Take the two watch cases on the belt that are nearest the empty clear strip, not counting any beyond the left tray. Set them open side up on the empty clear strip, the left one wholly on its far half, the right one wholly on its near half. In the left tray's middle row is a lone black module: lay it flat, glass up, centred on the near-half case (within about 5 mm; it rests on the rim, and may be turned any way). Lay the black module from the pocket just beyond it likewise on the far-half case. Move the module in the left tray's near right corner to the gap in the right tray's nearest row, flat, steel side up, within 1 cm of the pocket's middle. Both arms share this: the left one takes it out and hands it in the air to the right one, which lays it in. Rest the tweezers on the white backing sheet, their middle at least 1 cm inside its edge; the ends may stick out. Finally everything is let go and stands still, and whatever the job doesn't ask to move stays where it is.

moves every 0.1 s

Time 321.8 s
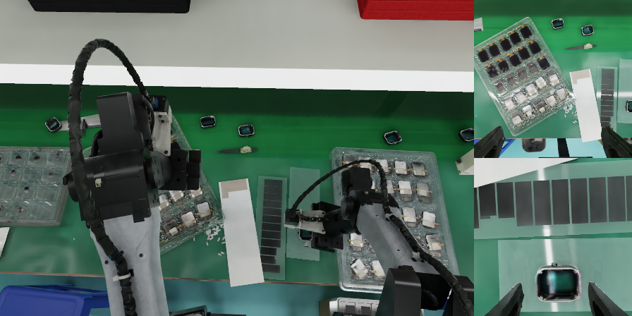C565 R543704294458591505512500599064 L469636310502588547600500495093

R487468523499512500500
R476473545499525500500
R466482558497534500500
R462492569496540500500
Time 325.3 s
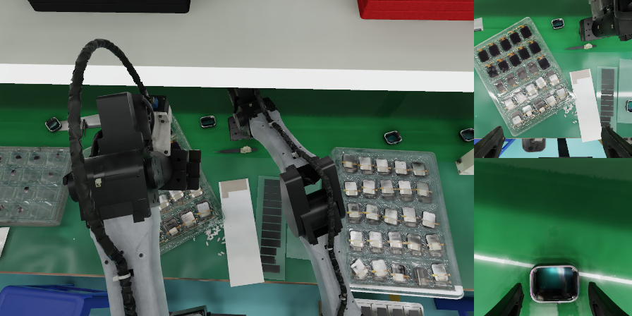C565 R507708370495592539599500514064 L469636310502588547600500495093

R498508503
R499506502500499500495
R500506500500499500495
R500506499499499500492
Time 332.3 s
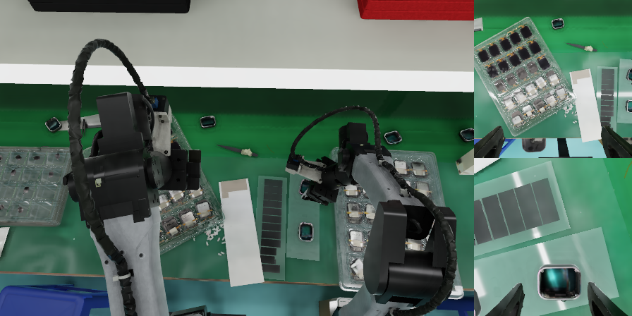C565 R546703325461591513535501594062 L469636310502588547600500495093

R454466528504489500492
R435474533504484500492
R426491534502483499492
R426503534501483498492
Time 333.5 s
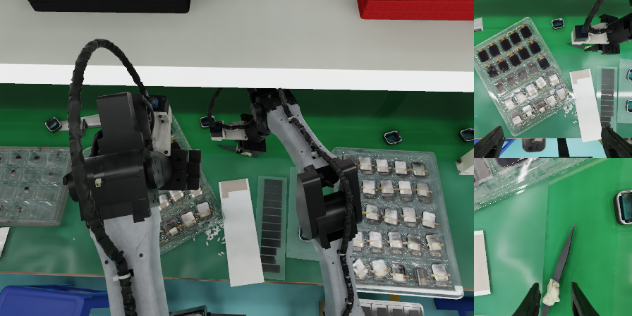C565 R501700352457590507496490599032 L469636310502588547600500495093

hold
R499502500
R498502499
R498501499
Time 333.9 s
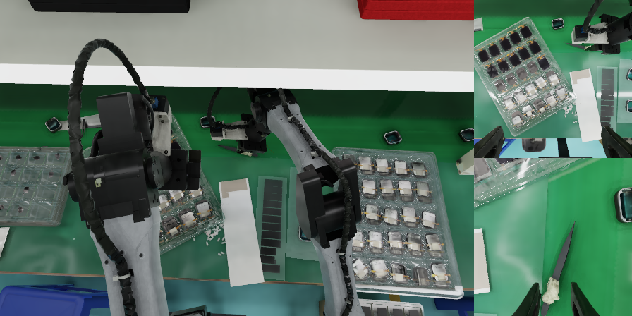C565 R501700353459591507496491599032 L469636310502588547600500495093

R497500499
R497499500
hold
hold
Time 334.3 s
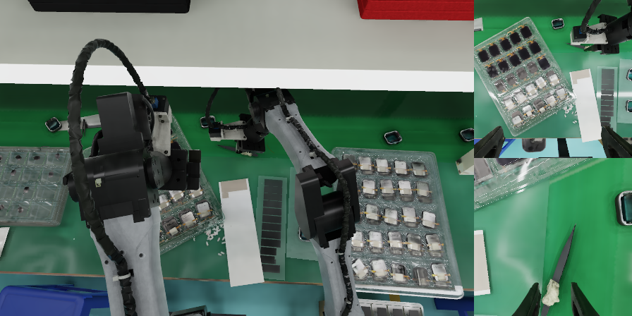C565 R500700352459591507495490599032 L469636310502588547600500495093

hold
hold
R500498501500510501500
R499497502500520501500
R499498503500529500500
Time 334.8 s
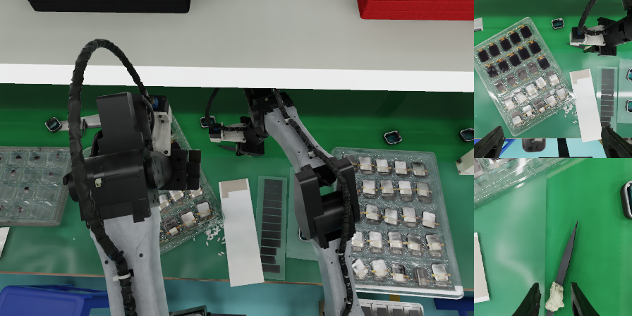C565 R501704351461592507503494600032 L469636310502588547600500495093

R498490506503534501500
R496479511506527502500
R497474514508519503500
R499476514507511503500
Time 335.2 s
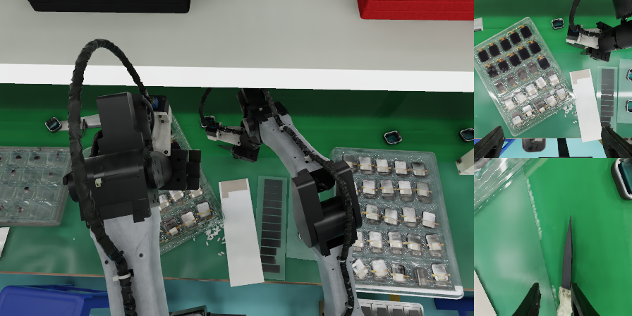C565 R500705352465593515525494597032 L469636310502588547600500495093

R501481509506507503500
R501482506505505503500
R501482505505503502500
R501482504504502502500
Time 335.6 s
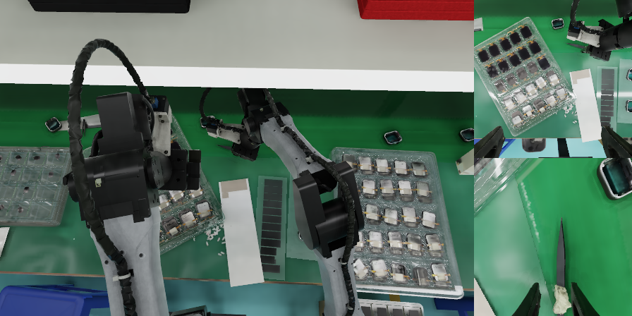C565 R500702353465592519529491595032 L469636310502588547600500495093

R500487504503501502500
R501495502
hold
R501504498
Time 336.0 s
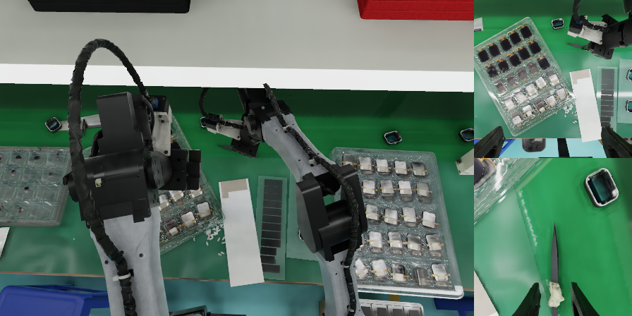C565 R499699354464591522529489595032 L469636310502588547600500495093

R500504498
R500504498
R500503499
R500503499
R499503498
R499503498
R499502499
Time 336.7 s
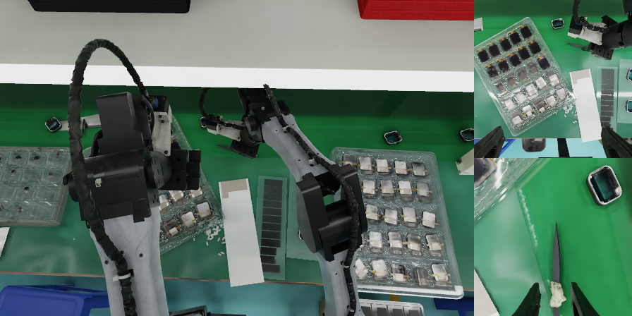C565 R500700353464591521529489595032 L469636310502588547600500495093

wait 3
R499507502
R499512503500501499500
R498517505
R498523505
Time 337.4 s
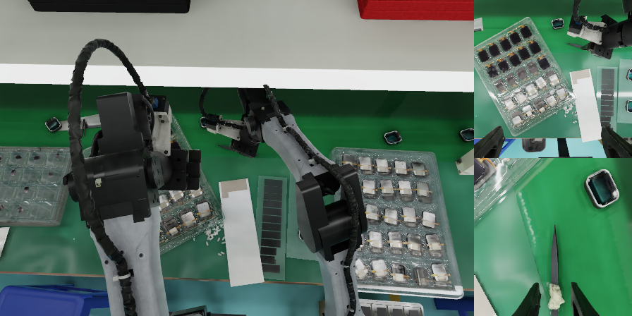C565 R499700354463590522529489595032 L469636310502588547600500495093

R500525505
R501525503
R500522503
R500520503
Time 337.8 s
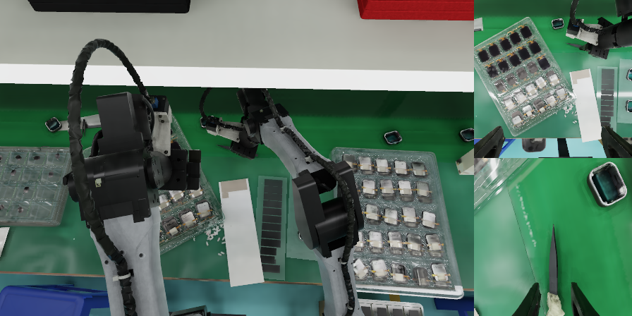C565 R499704355463590522529489595032 L469636310502588547600500495093

R500520502
R500521502
R500521501
R500520500
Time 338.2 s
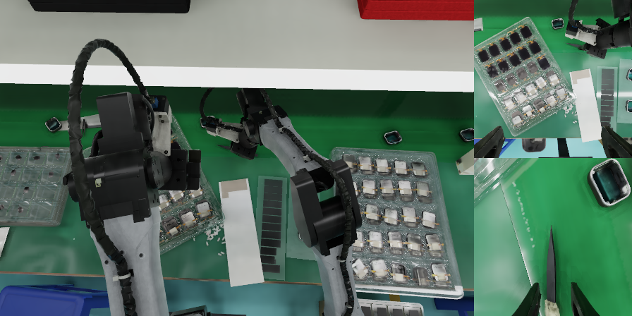C565 R498706356463590522529488595032 L469636310502588547600500495093

R501518499
R501515499
R501514499
R501514499
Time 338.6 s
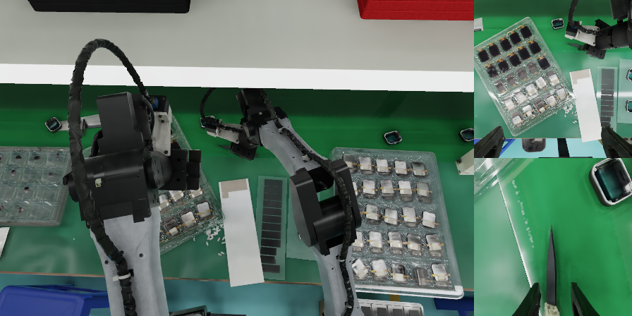C565 R498707356463590523529488595032 L469636310502588547600500495093

R501514499
R501513498
R501508498
R501504499
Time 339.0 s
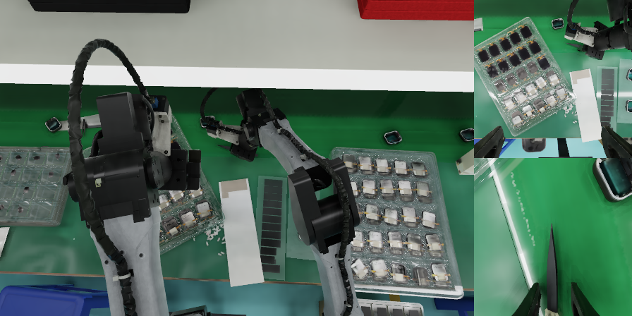C565 R498709356464591522530489595032 L469636310502588547600500495093

R501504499
R501504498
R501504498
R501504498
R501504498
R501503498
R501503498
R501503498
R500503498
R500503498499500500495
R501503498499500500495
R501503498499500500492
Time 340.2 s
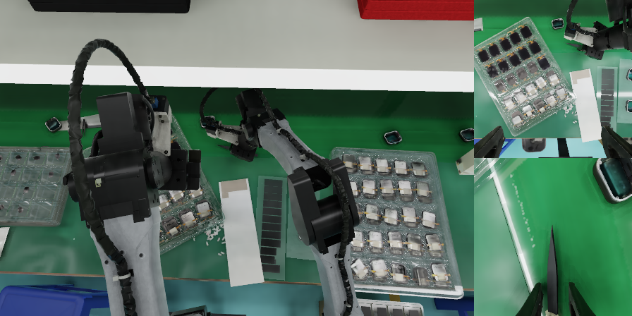C565 R498709356464591522530489595027 L469636310502588547600500495093

R501503498499500500492
R502503499499501499492
R503502500500501499492
R503502500500501499492
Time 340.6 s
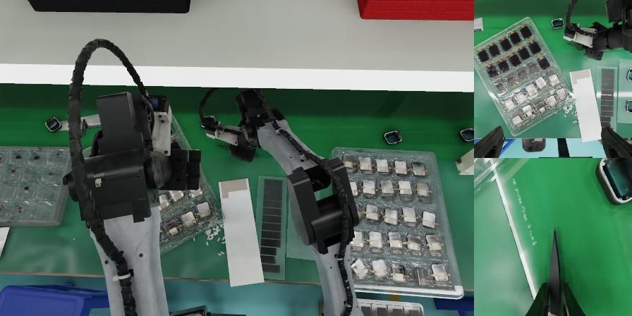C565 R497710356463590522530490595014 L469636310502588547600500495093

R503502500499501499493
R504502501500501499495
R504502501500501499495
R504502501500501499495
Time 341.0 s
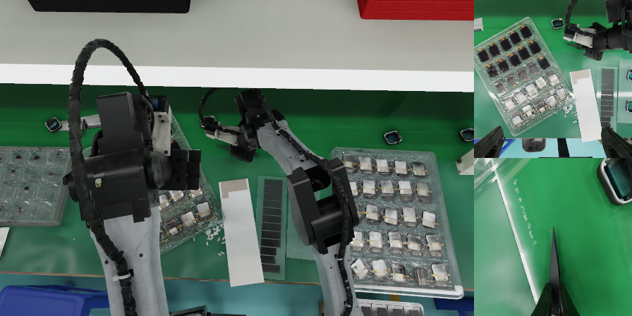C565 R497710355463590522530490595009 L469636310502588547600500495093

R504502501500501499495
R503489499500501499506
R503476498
R503462492
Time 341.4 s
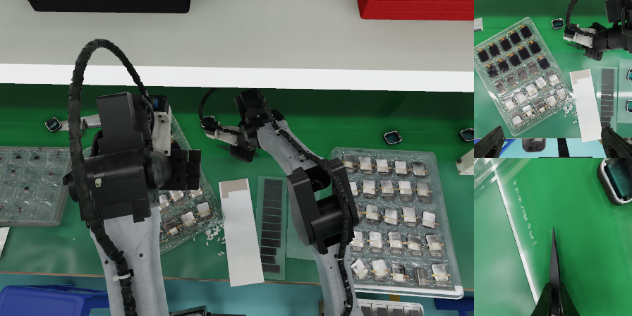C565 R497710355464591522530489595010 L469636310502588547600500495093

R503447487
R504444474500512501500
R503442465501523504500
R501446460503530507500
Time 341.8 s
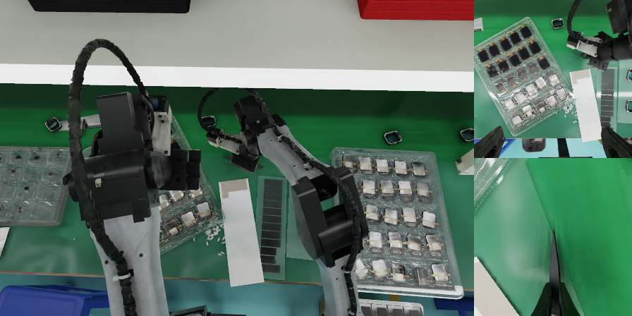C565 R501706343473595517541495591010 L469636310502588547600500495093

R497450466507533509500
R497456467509539510500
R499460463509544510500
R499461459509548511500
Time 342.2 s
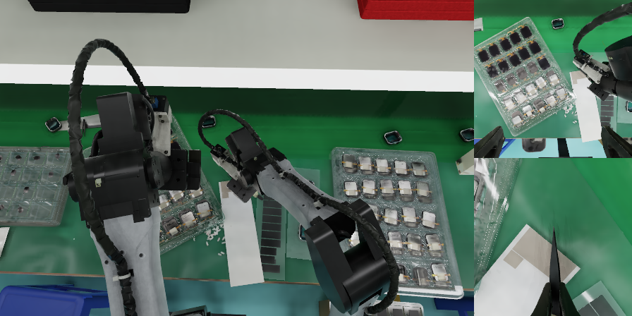C565 R503703323482595524569494572010 L469636310502588547600500495093

R499459458509550511500
R500462460509551512500
R502467461508552512500
R504478471507543511500
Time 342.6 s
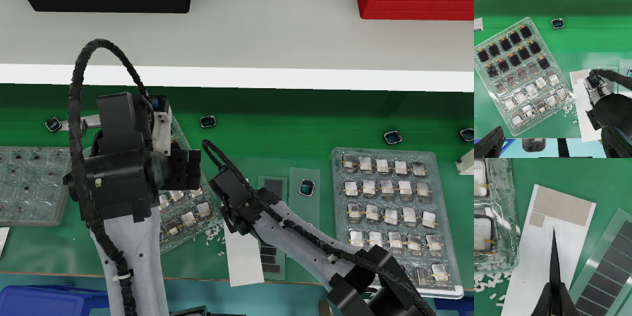C565 R503699305493594534593494537010 L469636310502588547600500495093

R504487481506534509500
R503495494506523508500
R499499502506514508500
R494492508507508508500
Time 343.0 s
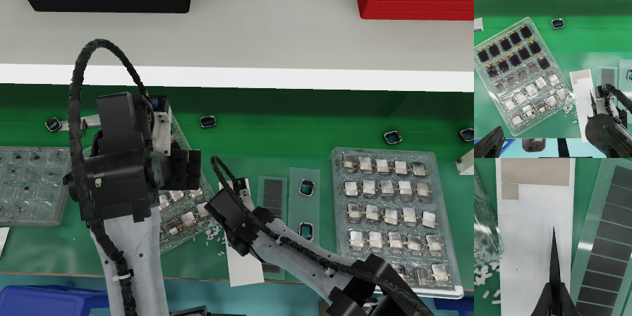C565 R506704299501594534598493517010 L469636310502588547600500495093

R489486511507505509500
R487481513507503508500
R488481511506502507500
R489482510506501507500
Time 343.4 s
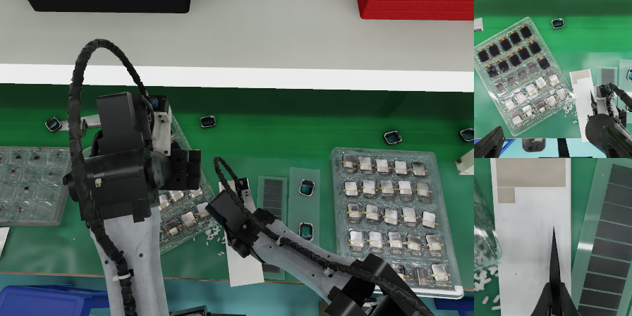C565 R506705299501593536599494513010 L469636310502588547600500495093

R489482510506500506500
R490483509505500506500
R491483508504500505500
R492485507504500505500
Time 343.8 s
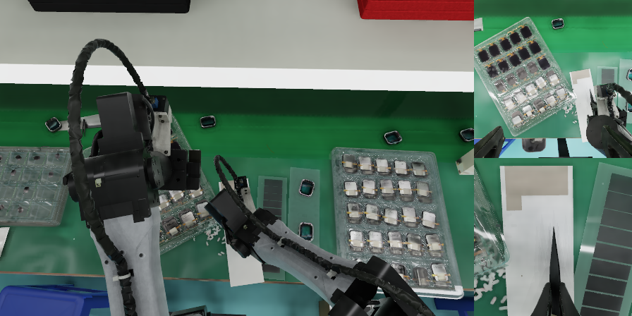C565 R505703300499593538599496512010 L469636310502588547600500495093

R494489505503500503500
R498495502
hold
hold
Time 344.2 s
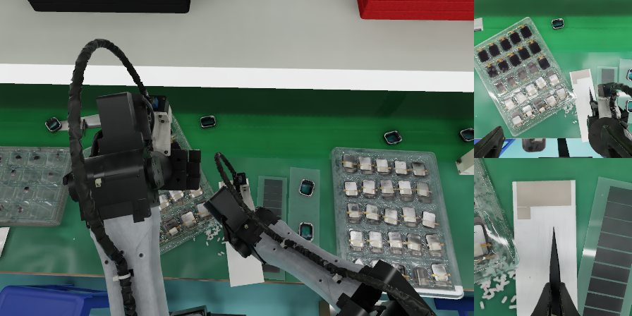C565 R504700302496591541599499512010 L469636310502588547600500495093

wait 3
R501502499
R501502499
R501502499
R501502499
R501502499
R501507499499500500507 L498515504498498499495
R501512499 L497530507496496499495
R501517499 L494555514492492498494
R501522499 L491568520490488498494
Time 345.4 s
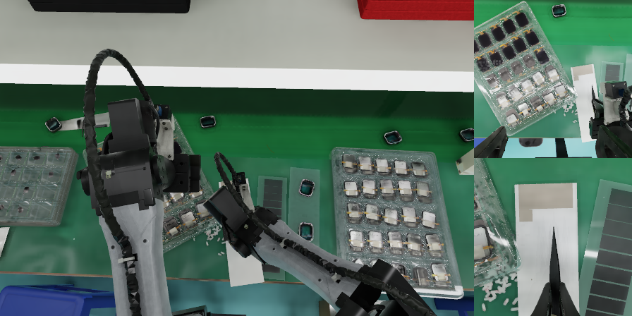C565 R503700303495591542599500512010 L469645310503591542600498497088

R503523497 L488575528489484498494
R503520497 L487578534489483498494
R502516498 L486578539488481498494
R502515498 L485576541488479498494
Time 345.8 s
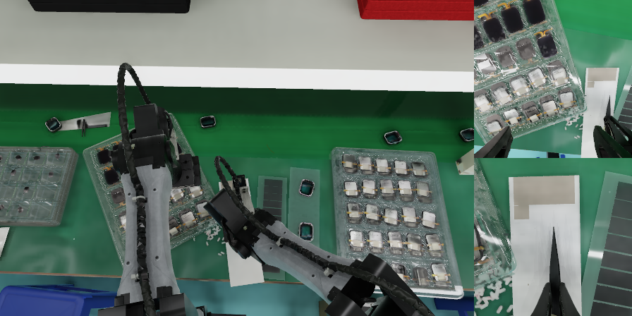C565 R503704302495591541599500512010 L466675319501597523599496514078

R502514498499500499514 L484573546486477498494
R503512497498500499507 L483570548483475498494
R503511497498500499519 L484552546485477498494
R504510496499500499513 L486536541488479499494
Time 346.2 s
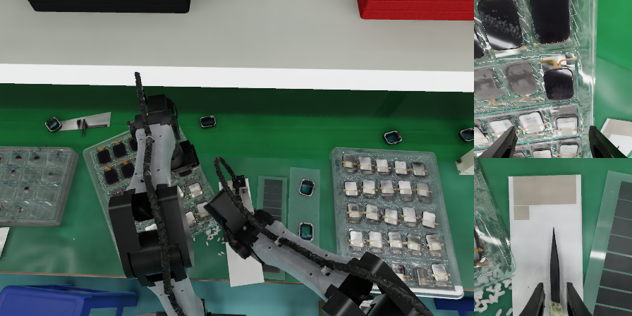C565 R503705303495591541599500512028 L462698335501600505594497535069

R505496496499500499509 L492515520492485500494
R505481496 L496504503493490500494
R519471496494509503505 L499500491494494501494
R530462496491518509505 L499500490494497501494
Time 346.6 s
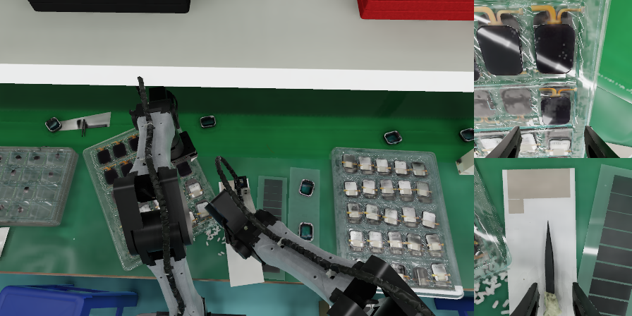C565 R506702301497592539600500509035 L461701340501600503590498543060

R550464493484532516510 L499501492495498501494
R566472488478541519508 L498501493495498501494
R575480481473545522511 L499501494496498501494
R575482477472545524507 L499502496497499500494
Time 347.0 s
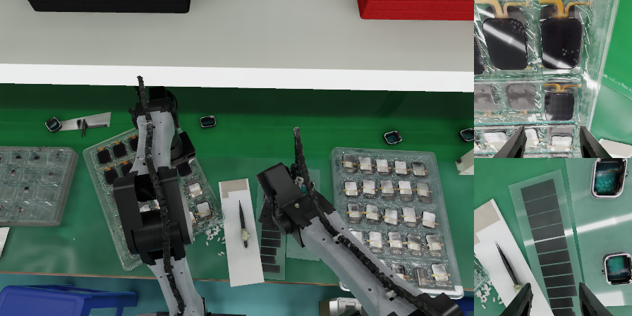C565 R525694302495596529595514471047 L460700338501600500590499544053

R571481474472544526507 L500503497498500500494
R565479475473543527500 L500502499499500500494
R557478476474542528500 L500501500500500500494
R551479477474541528500 L500500501501500500494
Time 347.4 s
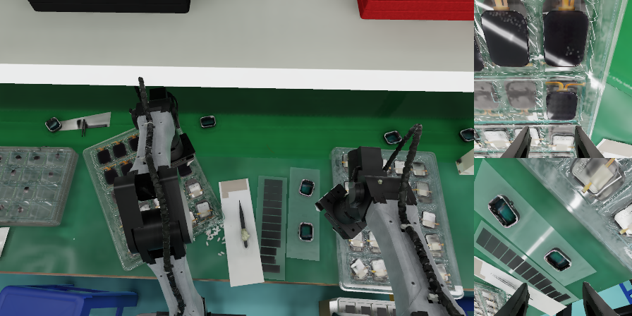C565 R556688298481598511556520419053 L460701337500600498589500545043

R549481477473541529500
R549480478473542530500
R542480480477538527500
R533480481480533524500
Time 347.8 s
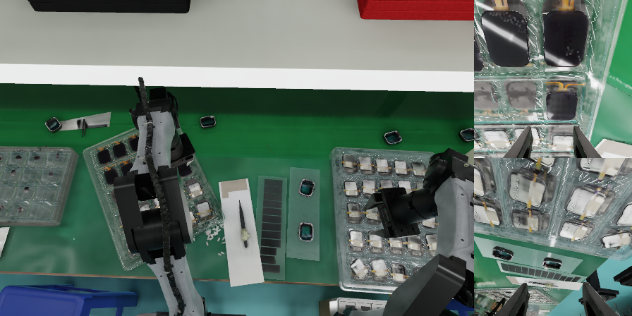C565 R577685294462592504509508401053 L460701338500600498589500545041

R511483484486520518500
R496485488492510514500
R487488491495504510500
R488490493497502508500
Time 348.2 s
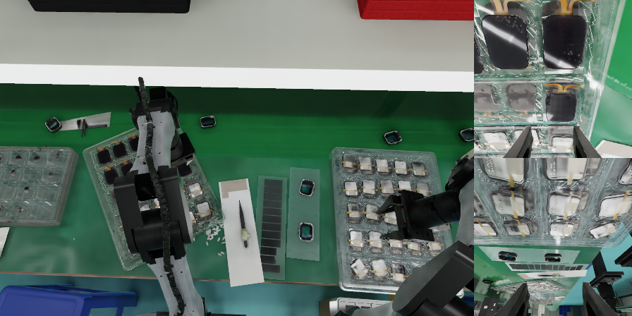C565 R581683292455589502498501400053 L460701338500600499589500545041

R490491495498502507500
R492492496498502506500
R493493497498502505500
R495495498499501503500
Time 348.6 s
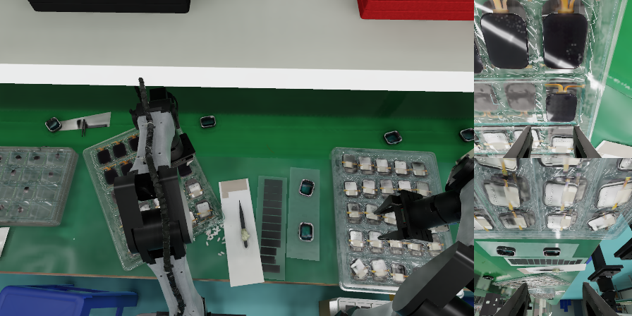C565 R579682291451587502496500400053 L460701338500600499589500545041

R497498498
hold
hold
hold
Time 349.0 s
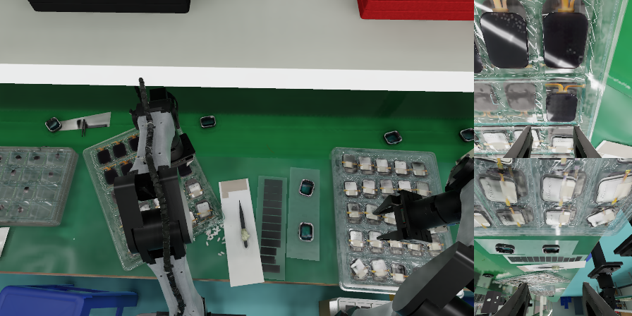C565 R578681291450586501496499400053 L460701338500600499589500545041

hold
L501503501
L501507502
L502509502
L501508503
L501509503
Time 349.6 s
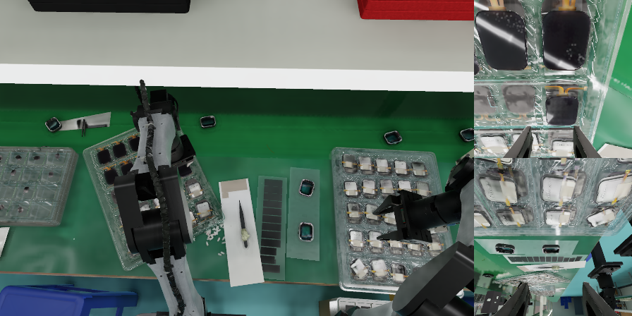C565 R578681291450586501496499400053 L460703338500600499589500545041

L502510504
L502513503
L503515503
L503514502
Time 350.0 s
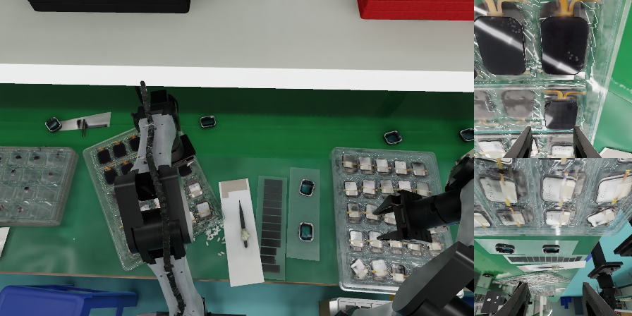C565 R578681291450586501496499400053 L460703338500600501589500545041

L503513501
L503511500
L502511500
L502510500
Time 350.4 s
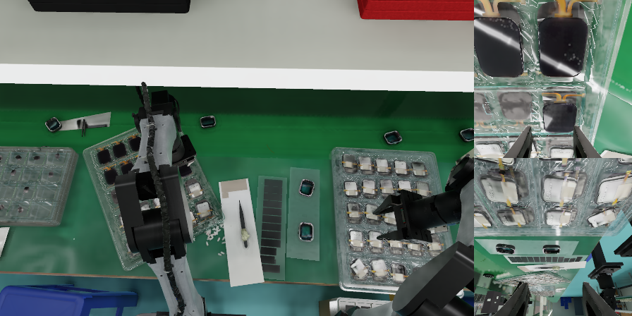C565 R578681291450586502496500400053 L460704339500600501589500545041

L502510500
L502508500
L502505500
hold
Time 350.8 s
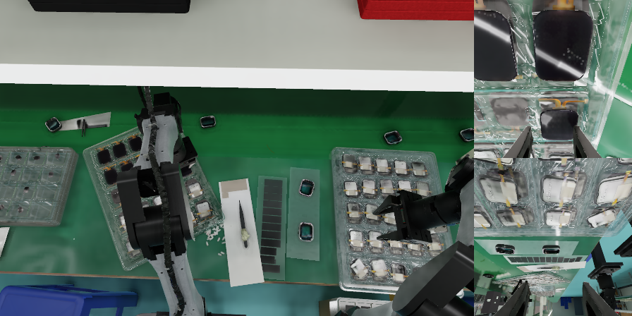C565 R578681291450586502496500400053 L461707339500600499589500545041

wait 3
L501499501
L503499501
L505499501
L506499502
L504501501
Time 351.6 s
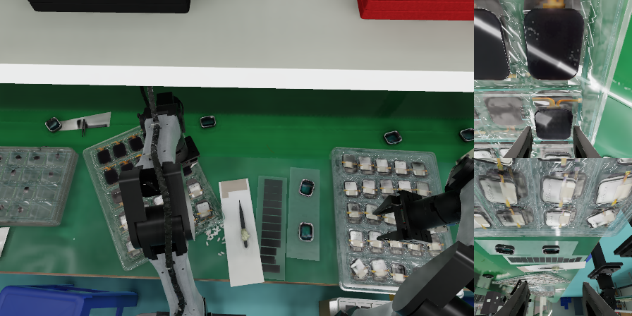C565 R578681291450587501496499400053 L462707339500600499589500545040

L502502501
L501504500
L500506500
L501506500
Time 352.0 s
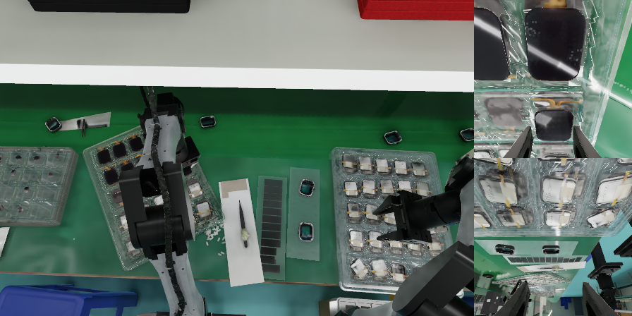C565 R578681291450587501496499400053 L462707339500600499589501545040

L501505500
L501503501
L501503501
L501502501
L501502500
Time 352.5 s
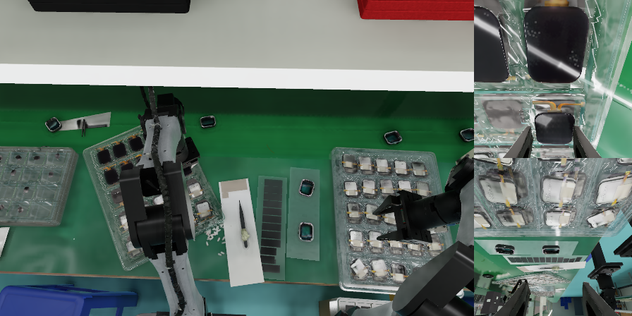C565 R578681291450587501496499400053 L462708339499600499589501545040

hold
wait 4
L500500500500500499495
L499500500500500499495
L498500499500500500494
